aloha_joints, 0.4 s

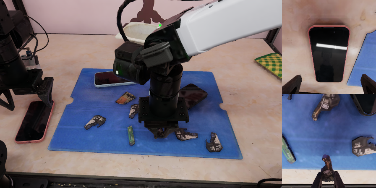R joints 62 100 67 -57 0 61, 139 -38 51, 0 -1 -100, 3 -100 1, 17. L joints 2 78 49 -62 1 -6, 206 308 68, -1 0 -100, 12 -99 0, 92. Camera -154 -1 445, 74 3 -68, 4 -100 0
[0.033, 1.356, 0.859, -1.084, 0.010, -0.103, 0.99, 1.090, 1.752, 1.170, -1.002, 0.004, 1.062, 0.18]

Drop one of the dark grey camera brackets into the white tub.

[0.033, 1.356, 0.859, -1.084, 0.010, -0.103, 1.00, 1.083, 1.748, 1.180, -1.011, 0.006, 1.061, 0.00]
